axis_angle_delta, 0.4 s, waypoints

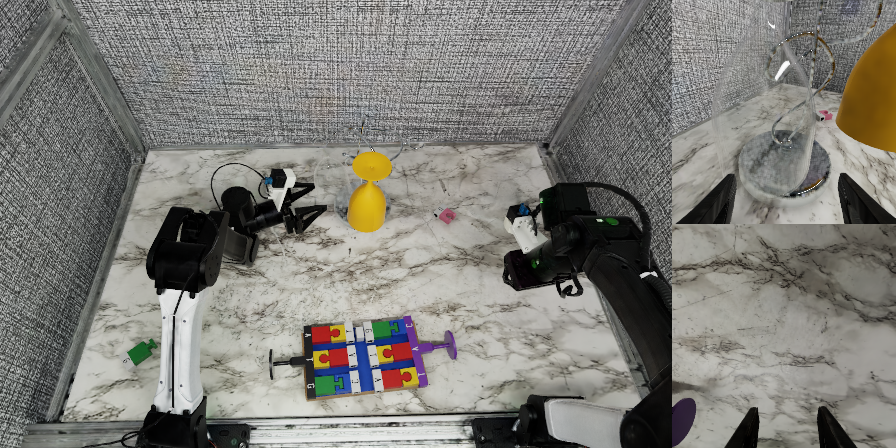R 260 -304 142, 25 5 -97, 17 -99 0, 40. L 497 85 92, 37 -93 2, -93 -37 8, 70. Camera -92 49 844, 57 -1 -82, -2 -100 0

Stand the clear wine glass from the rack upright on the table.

right position: 0.0 -0.1 0.1; rotation: -0.34 -0.06 0.94 0.7; gripper: 4.0
left position: -1.6 1.8 2.6; rotation: -0.16 -0.99 -0.03 3.8; gripper: 7.1
